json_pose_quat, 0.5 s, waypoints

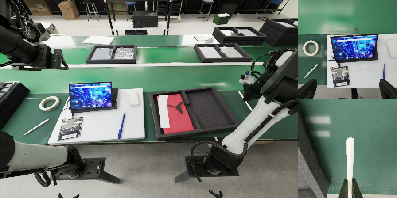R 298 -548 87, 0 1 -100, 1 -100 -1, 6. L 279 331 324, 49 2 -87, 3 -100 -1, 94. Camera -85 -16 588, 62 -1 -78, -2 -100 0
{"right": {"position": [0.298, -0.548, 0.087], "rotation": [0.003, -1.000, -0.007, -0.002], "gripper": 0.006}, "left": {"position": [0.279, 0.331, 0.324], "rotation": [0.008, -0.967, -0.011, -0.253], "gripper": 0.094}}

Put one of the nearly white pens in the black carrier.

{"right": {"position": [0.326, -0.313, 0.102], "rotation": [0.096, -0.995, 0.000, 0.000], "gripper": 0.000}}
